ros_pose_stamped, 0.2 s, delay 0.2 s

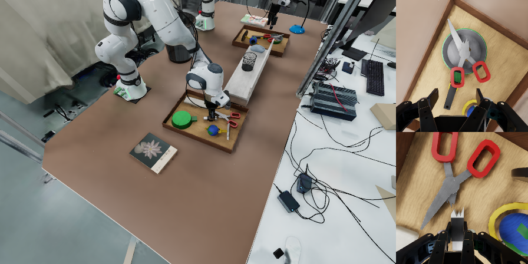R 559 -492 21, 0 0 -100, 53 -85 0, 24. L 573 558 124, -2 -2 -100, 53 -85 1, 75. Camera 839 -1129 866, -29 49 -82, 87 49 -1
right_pose: {position: {x: 0.5587, y: -0.4919, z: 0.0207}, orientation: {x: 0.961, y: 0.277, z: -0.001, w: 0.001}}
right_gripper: {position: 0.0244}
left_pose: {position: {x: 0.5728, y: 0.5580, z: 0.1238}, orientation: {x: 0.961, y: 0.278, z: -0.010, w: 0.006}}
left_gripper: {position: 0.0751}

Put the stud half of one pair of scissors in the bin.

right_pose: {position: {x: 0.5588, y: -0.4918, z: 0.0208}, orientation: {x: 0.961, y: 0.277, z: -0.001, w: 0.001}}
right_gripper: {position: 0.0003}
left_pose: {position: {x: 0.5734, y: 0.5660, z: 0.1121}, orientation: {x: 0.959, y: 0.284, z: -0.010, w: 0.006}}
left_gripper: {position: 0.0754}
